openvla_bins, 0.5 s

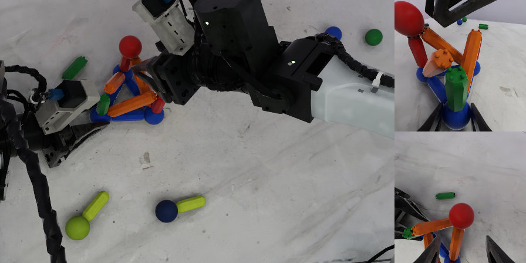R -67 -105 714, -74 -17 65, 57 -68 46, 55. L -153 -24 751, 76 -23 60, 44 87 -23, 33. Camera 728, 27 -36 -89

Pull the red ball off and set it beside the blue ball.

128 128 129 128 129 128 146 128 128 128 128 128 128 0
